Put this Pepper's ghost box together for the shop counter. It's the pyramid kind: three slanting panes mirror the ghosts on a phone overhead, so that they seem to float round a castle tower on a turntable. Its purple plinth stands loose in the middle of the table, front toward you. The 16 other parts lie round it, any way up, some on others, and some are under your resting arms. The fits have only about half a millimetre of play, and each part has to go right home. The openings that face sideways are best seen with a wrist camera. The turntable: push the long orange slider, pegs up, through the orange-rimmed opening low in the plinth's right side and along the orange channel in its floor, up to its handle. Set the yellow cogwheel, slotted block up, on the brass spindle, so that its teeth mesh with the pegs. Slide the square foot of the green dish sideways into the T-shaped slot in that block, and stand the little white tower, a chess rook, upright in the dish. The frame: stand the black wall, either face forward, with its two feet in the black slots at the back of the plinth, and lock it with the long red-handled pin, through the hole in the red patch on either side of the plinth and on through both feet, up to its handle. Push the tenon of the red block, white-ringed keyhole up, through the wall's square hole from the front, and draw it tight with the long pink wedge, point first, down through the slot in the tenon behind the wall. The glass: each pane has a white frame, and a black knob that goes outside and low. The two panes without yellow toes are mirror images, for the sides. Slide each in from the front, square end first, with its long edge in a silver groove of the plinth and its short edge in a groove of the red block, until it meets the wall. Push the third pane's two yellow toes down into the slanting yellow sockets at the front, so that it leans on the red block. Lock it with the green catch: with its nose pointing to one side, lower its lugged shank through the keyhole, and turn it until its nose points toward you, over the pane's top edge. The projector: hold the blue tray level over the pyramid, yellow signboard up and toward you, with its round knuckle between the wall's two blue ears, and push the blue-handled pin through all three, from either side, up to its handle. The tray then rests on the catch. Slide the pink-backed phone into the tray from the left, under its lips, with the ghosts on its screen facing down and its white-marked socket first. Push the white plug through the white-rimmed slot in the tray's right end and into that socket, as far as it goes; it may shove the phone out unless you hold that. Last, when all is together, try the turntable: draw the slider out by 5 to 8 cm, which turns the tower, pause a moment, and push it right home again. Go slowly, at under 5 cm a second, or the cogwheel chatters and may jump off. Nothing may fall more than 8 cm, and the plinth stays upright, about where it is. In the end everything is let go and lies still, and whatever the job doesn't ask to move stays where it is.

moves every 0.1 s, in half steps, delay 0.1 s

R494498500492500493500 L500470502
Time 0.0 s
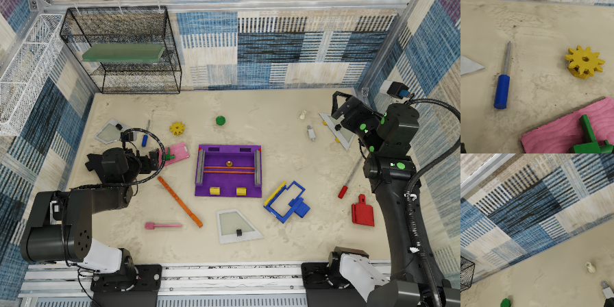C559 R576640377486524596582558498093 L422703378509546588599490495093

R486494499485498485500 L502440504
R486490499485498485500 L501432508
R486486497486498479500 L501408512506500500500
R491494491482500476500 L501412508
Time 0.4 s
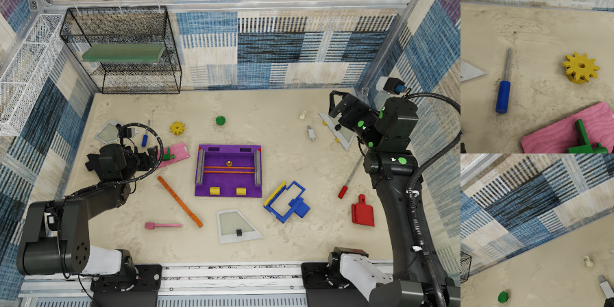C559 R574639377485529595583555496093 L422699378509547588599490495093

R489496489478498472500 L502410502
R493498491482500476500 L502428500
R495500486482498476500 L504430496
R493504481480498474500 L505432492494500500500
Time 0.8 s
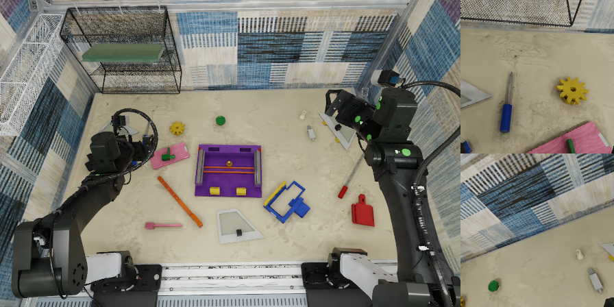C559 R571637376487538592589545494093 L421684380509545589599490495093

R492498479478496472500 L506410494
R493496483484496477500 L506418498
R498500478482496476500 L509418491496500502500
R498504474480496474500 L511426483486498503500
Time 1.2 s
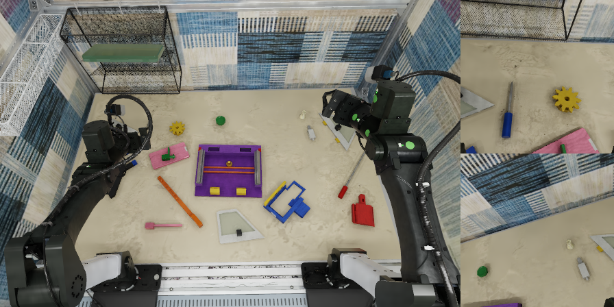C559 R569636374489547588593535493093 L422674380509546588599490495093

R492498471478494470500 L516410481484498503500
R496496476484494477500 L511422483490498501500
R498500472482494475500 L508432469486496503500
R501504468480494472500 L509442457478494504500
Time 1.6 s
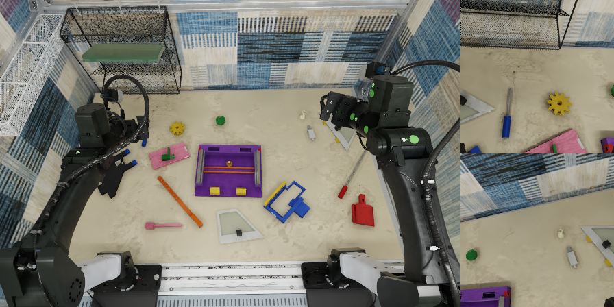C559 R568635370491555583597525494093 L424661380508551586600491495093

R497498464478492470500 L512424453475494506500
R500498472484494477500 L507436462484496505500
R505500468484494477500 L502452452482494505500
R505504464480492474500 L501468440475494506500
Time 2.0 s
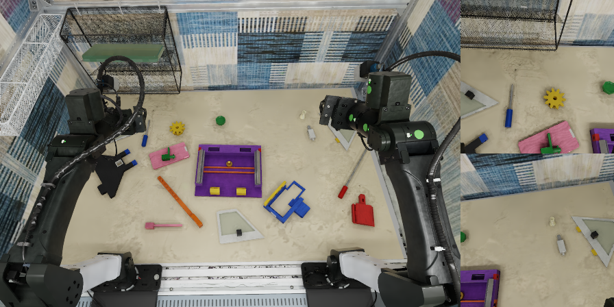C559 R567634367495562579599514496093 L426649376506556583600493497093

R501498462480490472500 L505454434475496506500
R503498468484492477500 L502452448484496505500
R504502476489496483500 L498468450484496505500
R507506485491498487500 L498486452481496507500
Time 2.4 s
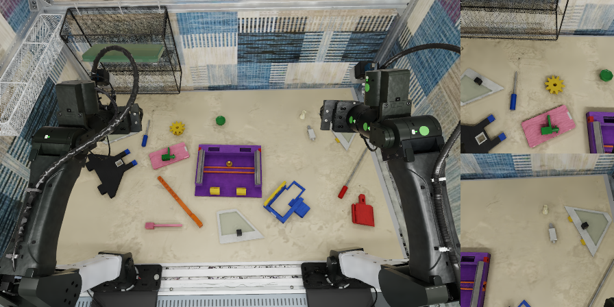C559 R566633363497567574600504500093 L427641369504562578600495499093

R505502492495498492500 L498486454483496507500
R502498496498500494500 L497480460490498505500
R502496498 L497480466492498503500
R502494498 L496482470494498504500
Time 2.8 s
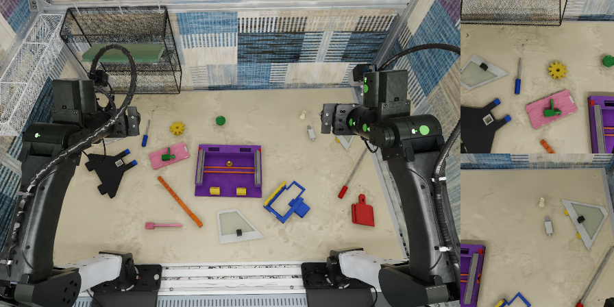C559 R566635361499570572600501500093 L427639363501568574600498500093

R502494498 L498482474
R502496500 L500482478496498502500
R500498500 L500482478
L500476480498498502500
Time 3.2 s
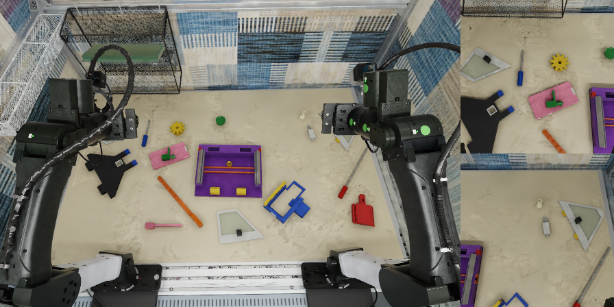C559 R567634361500569572600500500093 L426637360500570571600499500093

L499482484
L499488488
L499492492
L500492494
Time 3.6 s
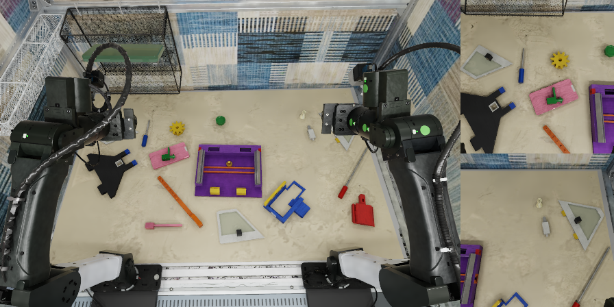C559 R567634361500569572600500500093 L426635358500571571600500501093

L500492496
L500490496
L500490498
L500492498
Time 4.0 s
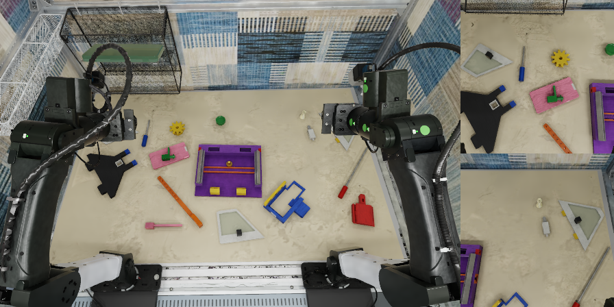C559 R567634361500570572600500500093 L426635358499571570600500501093

L500494500
hold
hold
hold
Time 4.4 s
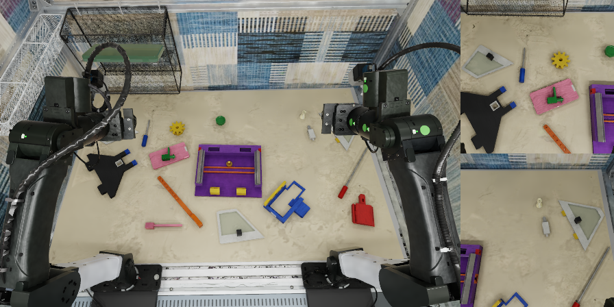C559 R567634361500570572600500500093 L426635358499571571600500501093

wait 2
R494514477494500502500 L506514478494500500500
R489528457488500503500 L511526457488500499500
R489544431480500502500 L513542431482500499500
R495554413476502502500 L509552414476498498500
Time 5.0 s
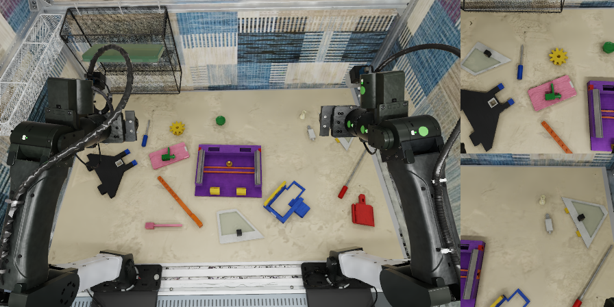C559 R565635360499571571600500502093 L428635357500572570600500500093

R498548422478504502500 L502548424478498498500
R502550422478504500500 L500552426476496500500
R504552424478506500500 L500556428476498500500
R506552426476506498500 L500556428476498502500
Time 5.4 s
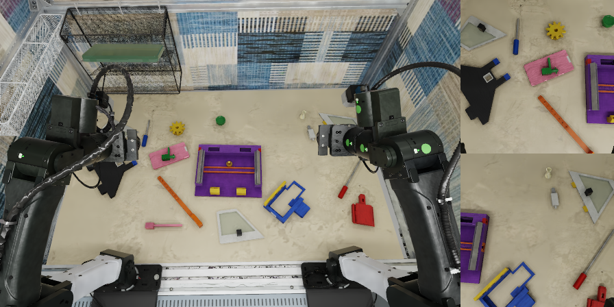C559 R563640349497576564600501503093 L429640346501577564600499500093

R508538444482506499500 L496540448482498501500
R510534453484506499500 L493534455486496501500
R511534457486506499500 L493534461486496503500
R509534457486504499500 L495534459486498503500
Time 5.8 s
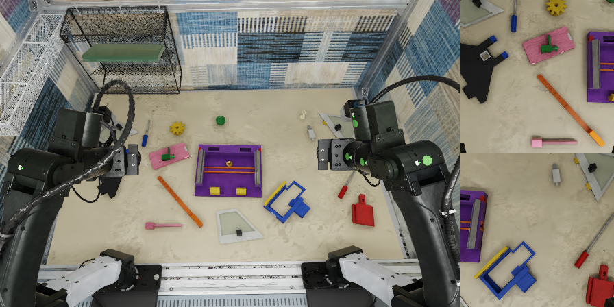C559 R563646341498582558600501503093 L430646337501582557600499500093

R509528459488504497500 L495530463488498503500
R509526465488504497500 L493528467488498503500
R508524469488504497500 L492526469490498503500
R510524471490506497500 L494526473490498503500
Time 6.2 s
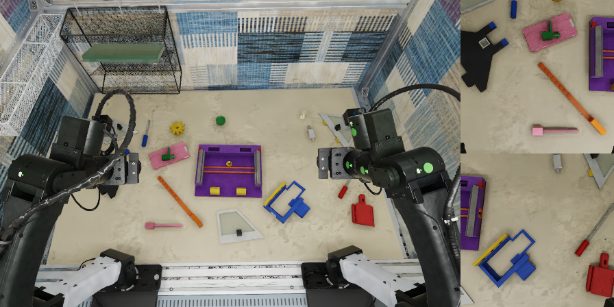C559 R563648336498584554600500503093 L430648333501584554600499500093

R508524471490504497500 L494524473490498503500
R508524469490504497500 L494524473490498503500
R510520475492504499500 L494522477492498503500
R510518481494504500500 L495520484492500503500
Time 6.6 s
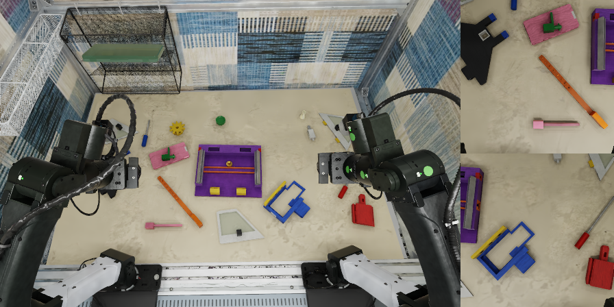C559 R563649334499585552600500503093 L430649330500586552600499501093

R509516487494504500500 L495516488494498502500
R507514489494504500500 L495514490494498502500
R505514488494504500500 L495514492
R505514488494504500500 L495514492
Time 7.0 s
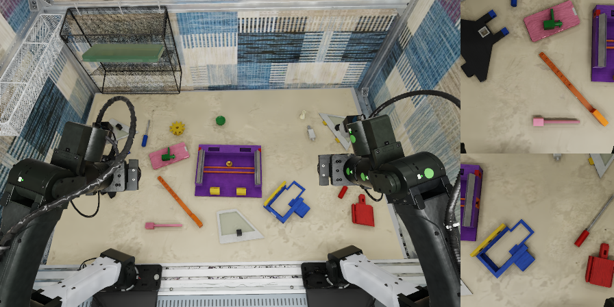C559 R564650333499586552600500503093 L430650329500586551600499501093

R505512490 L495512492
R505506492 L496508494
R504502496 L498504496
hold
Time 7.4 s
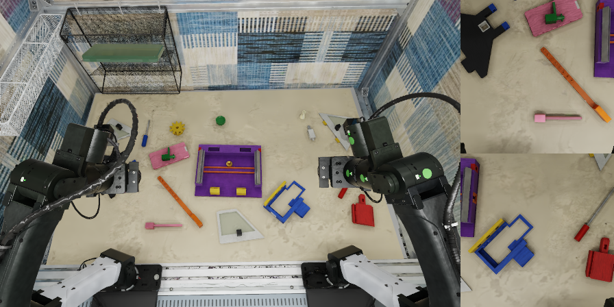C559 R564652331499587550600500501093 L429652328499587549600500501093

hold
hold
hold
R475504518496492500460
R451510534494486502460
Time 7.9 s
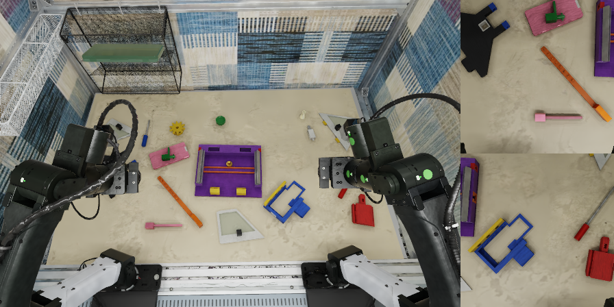C559 R564652331499587550600500501093 L429652328499587549600500501093

R451508536494486502465
R438506543496484504486
R428500547498484506493
R416494548499480508500
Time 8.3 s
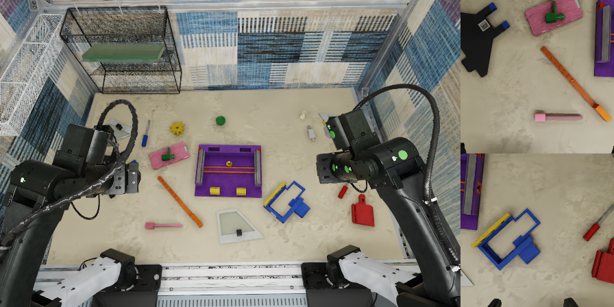C559 R558656335498591542600498509040 L429652328499587549600500501093

R410500547499480508500
R406508543497482508500
R405510539497482508500
R401512532497482508500
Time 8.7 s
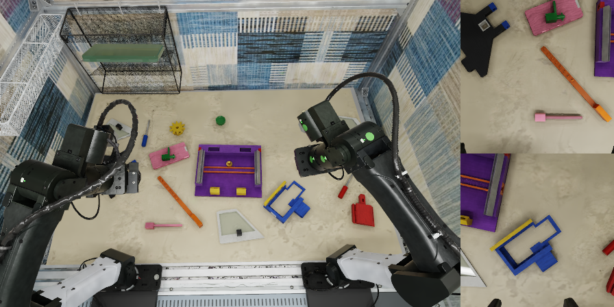C559 R545659341495593537598498519040 L429652328499587549600500501093

R399514528497482508500
R400516524495482508500
R400518520495482508500
R399520514495484508500
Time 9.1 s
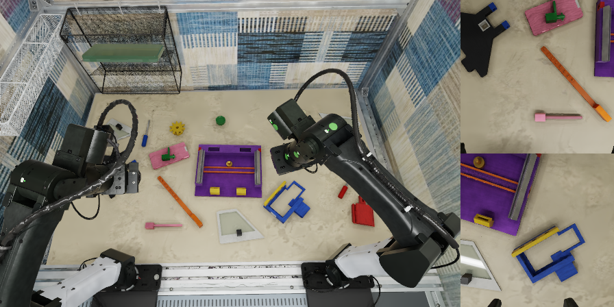C559 R532664344492594532596499529040 L429652328499587549600500501093

R399524508496484506500
R400526502496484506500
R400528500496484506500
R402528496496484506500
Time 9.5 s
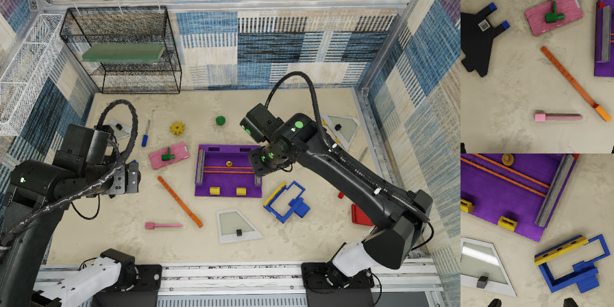C559 R519670344491596527593499537040 L429652328499587549600500501093

R402530492496484506500
R403534488494484506500
R403536484494484504500
R405538479494484504500
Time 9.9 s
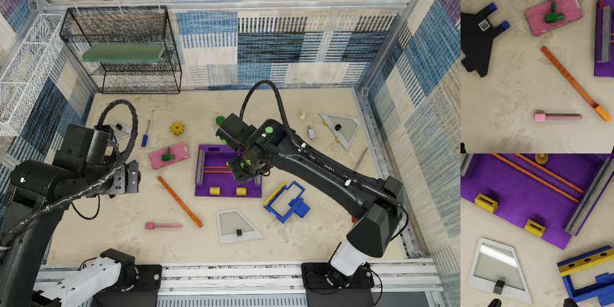C559 R506677342490597523589499545040 L429652328499587549600500501093

R408540475494484504500
R410540471494486504500
R412540469494486504500
R412544465494486504500
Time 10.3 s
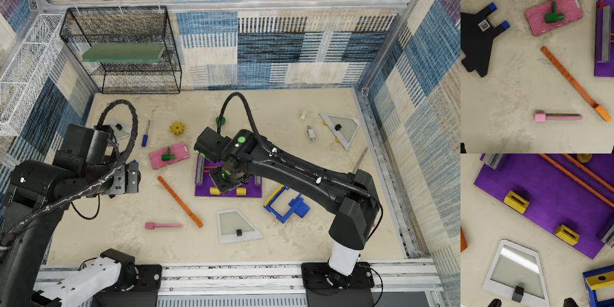C559 R494684337490598519585499552040 L429652328499587549600500501093

R415546461494486502500
R417548457494486502500
R419548454494486502500
R427546454494486502500
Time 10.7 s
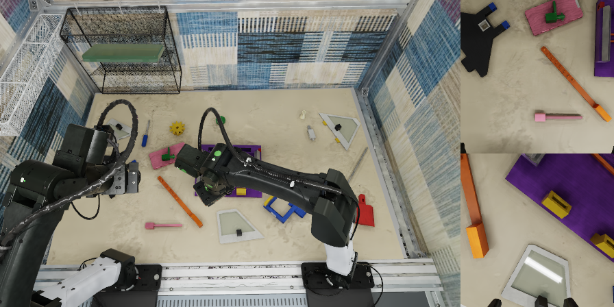C559 R484693331491598515581498558040 L429652328499587549600500501093

R442532467494490502500
R450528472496492502500
R458524473496494502500
R460526471496494502500
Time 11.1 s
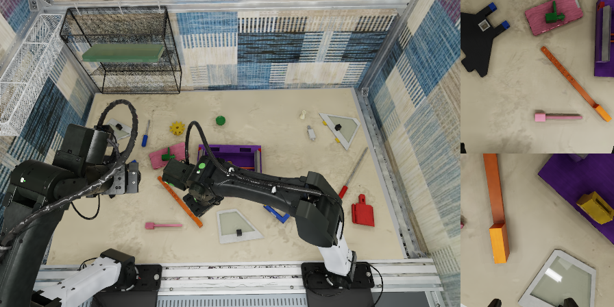C559 R477698326492599513578498563040 L429652328499587549600500501093

R462524471496494502500
R466522475496494502500
R468518479496494502500
R469516482496494502500
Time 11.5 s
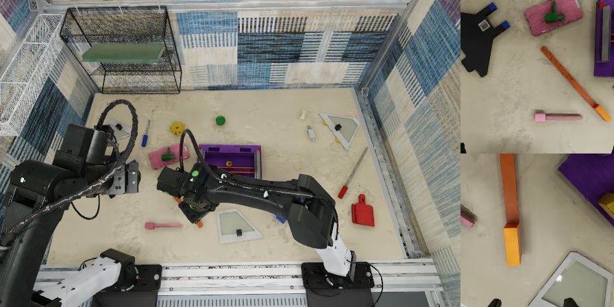C559 R474701323492599512576498564040 L429652328499587549600500501093

R471516482496496502500
R472516480496496502500
R473516480496496502500
R475512482496496502500
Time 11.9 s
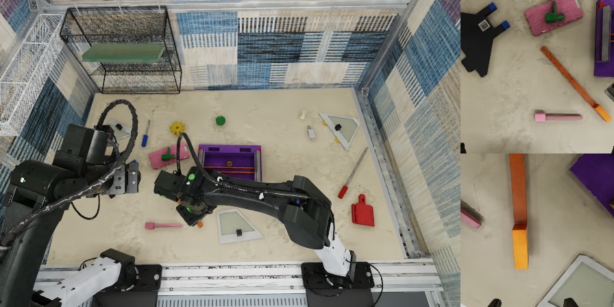C559 R472703321492599512576498565040 L429652328499587549600500501093

R479510486
R481508490
R483506491
R483508491
R483508491
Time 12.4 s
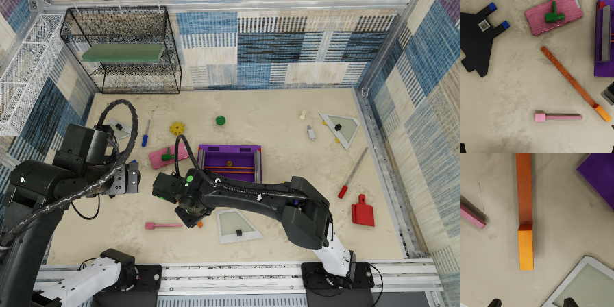C559 R471704321492599511575498566040 L429652328499587549600500501093

R487508491
R493504491
R496500496
hold
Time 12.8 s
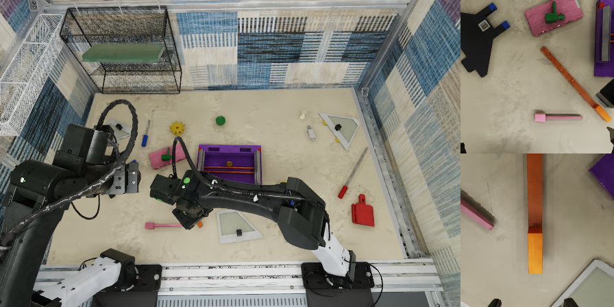C559 R470705319492599510575500567040 L429652328499587549600500501093

hold
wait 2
R500528506
R497552512
R499556510
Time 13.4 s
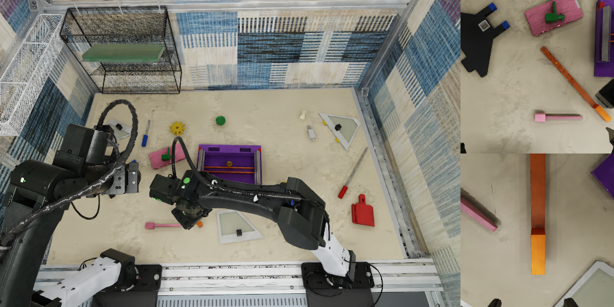C559 R469705320490599510575500567040 L429652328499587549600500501093

R505566508
R505560508
R503554510
R503546508
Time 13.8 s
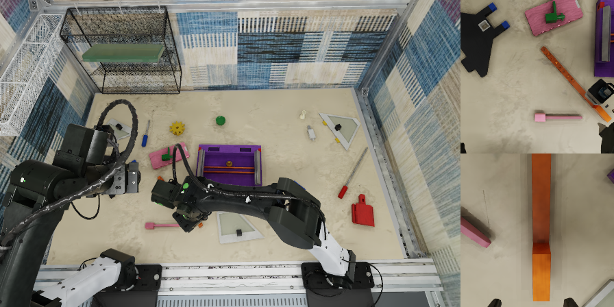C559 R468713320491599510575500567040 L429652328499587549600500501093

R505540508
R508536507
R509534507
R511532507
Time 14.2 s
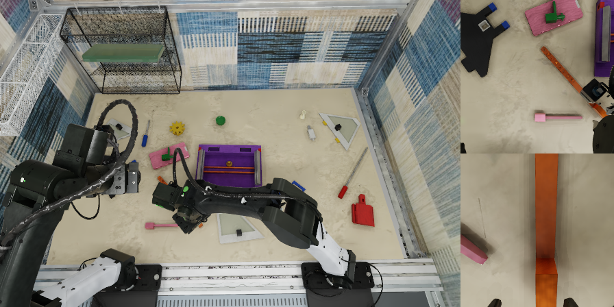C559 R467717320490599510575501567040 L429652328499587549600500501093

R511532507
R513532507
R513532507
R516526505
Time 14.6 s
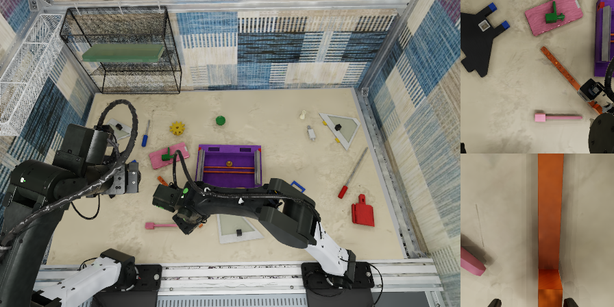C559 R466720320489599510575501567040 L429652328499587549600500501093

R516522505
R518518505
R518516505
R518516505498498494500
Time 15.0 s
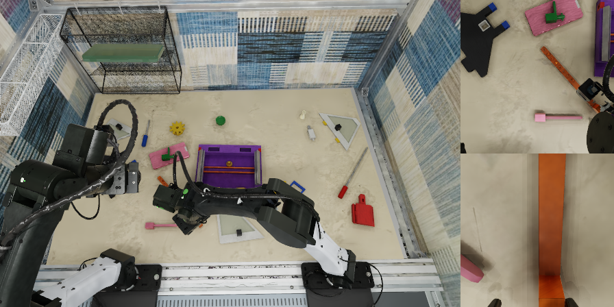C559 R466721320489599510575501566040 L429652328499587549600500501093

R518516505498498494500
R516514503
R512510501
R506504498
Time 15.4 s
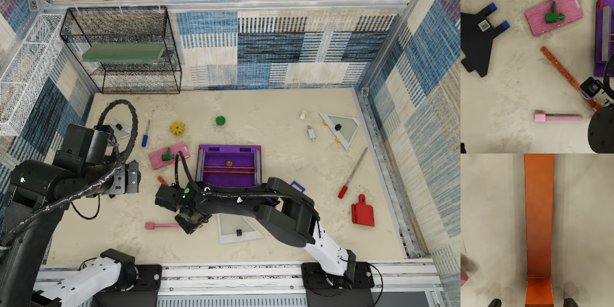C559 R468723321491599510575500567040 L429652328499587549600500501093

hold
hold
hold
R500498500500500500460
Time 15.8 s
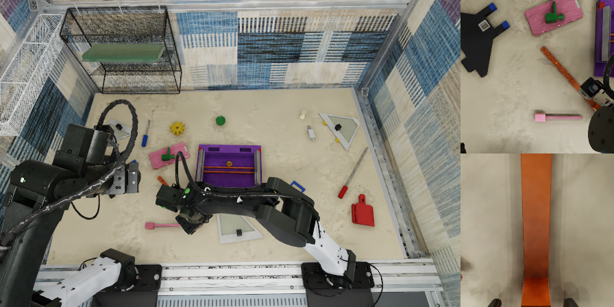C559 R468723321492599510574500567040 L429652328499587549600500501093

R500498500500500500460
R500498500500500500482
R500498500500500500487
R500498500500500500487
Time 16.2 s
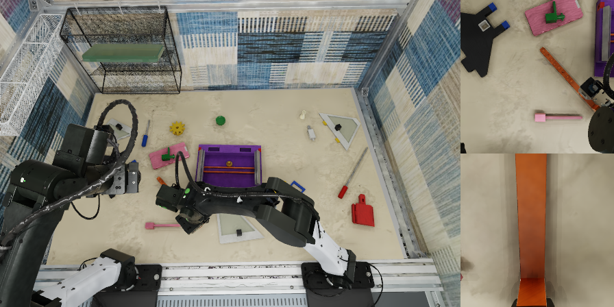C559 R468723321492599510574500567014 L429652328499587549600500501093

R500498500500500500487
R500476500
R498456500
R505430514500498500490 L507502513502508504500
R512408529500496500490 L516506523503516508500
R513406535 L518506527503520510500
R526406548500494500490 L523508534505526514500
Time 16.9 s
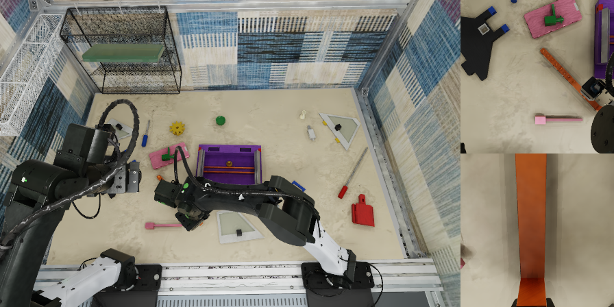C559 R469719323494600508573498568014 L430652329500587550600501499093

R536406553500490498490 L527510540505528516500
R540402557500486498490 L531512543507532519500
R531416541502488502490 L522506532505524514500
R535418537500486502490 L524506532507524515500
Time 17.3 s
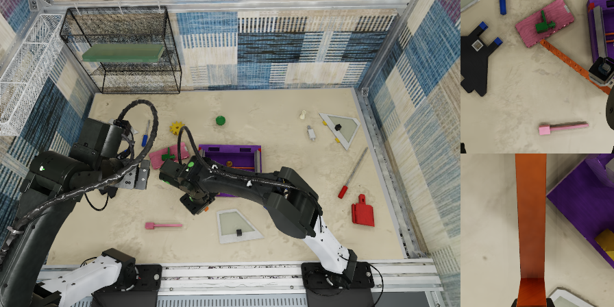C559 R475711332498600507572497569014 L434654335500586550599508486093

R543418538498486500490 L526504532507526515500
R547408546498484502490 L531508537509530517500
R533418537500488504490 L524508532505524512500
R545426536500488502490 L528510530507526515500
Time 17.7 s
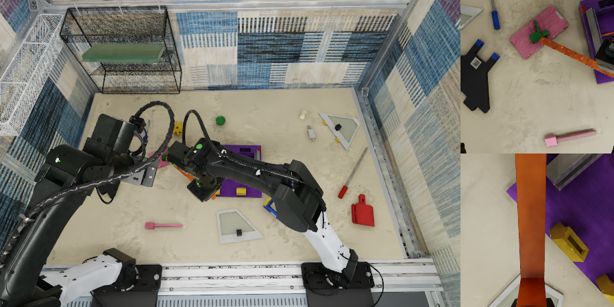C559 R481704339501600504568496573014 L438656339500585552596515475093

R551426534498486502490 L532508531507528515500
R559420541498482502490 L537512535507532517500
R542424529502486506490 L528510528505524512500
R549430534502486506490 L530510528507524515500
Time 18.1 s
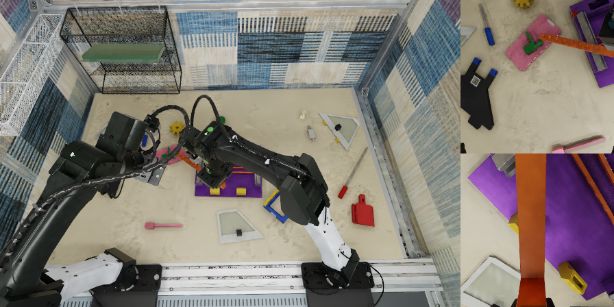C559 R489700346503600501565497576014 L443658343501584554591522464093

R557438535502484506490 L534510527509526515500
R565438541502480506490 L540514531509530517500
R548440532503484508490 L530512526507524515500
R552442532503484510490 L532510527507524515500
